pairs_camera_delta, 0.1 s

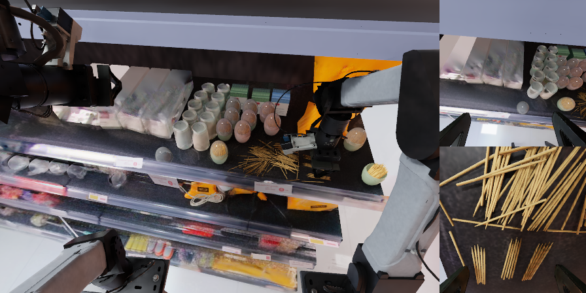R 283 45 668, 4 64 76, 12 -76 64, 92. L -247 -122 449, 12 -27 96, 99 4 -11, 92. Camera 572, -4 -64 -76

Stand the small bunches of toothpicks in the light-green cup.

R: position x=+0 y=+2 z=+6 rotation rx=+0.7 ry=+0.6 rz=+0.8 | L: position x=+0 y=+0 z=+0
